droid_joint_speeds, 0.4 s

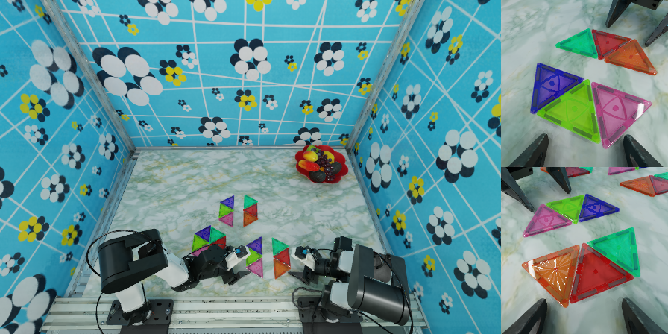R joints -20 78 8 -19 -56 -89, 149 -211 13, 29 78 -56, 94 -35 0, 71. L joints -63 103 19 49 4 3, 154 -25 13, 30 -76 -57, -93 -37 0, 71. Camera -116 -49 898, 64 -1 -77, -1 -100 0

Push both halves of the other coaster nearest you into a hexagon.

[0.03, -0.02, 0.01, 0.00, 0.02, 0.04, 0.24, -0.01, 0.00, 0.00, 0.01, -0.03, -0.01, 0.23]
